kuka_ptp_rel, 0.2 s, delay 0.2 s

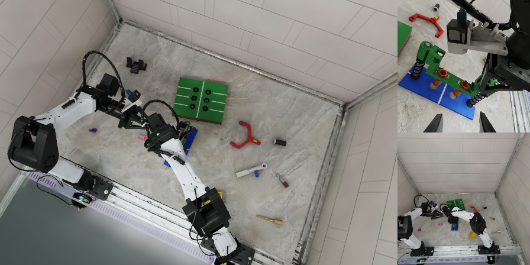R joints 54 121 104 -75 -2 55, 230 23 99, -5 -2 -100, 1 100 -2, 26. L joints 3 97 59 -46 73 54, 294 152 162, 5 -95 -31, -85 -20 48, 33. Camera 128 -128 1012, 24 10 -97, 40 -92 0

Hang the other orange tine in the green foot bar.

R: PTP_REL {A1 0.01, A2 0.00, A3 -0.04, A4 0.05, A5 0.00, A6 0.01}
R: GRIP(0.0)
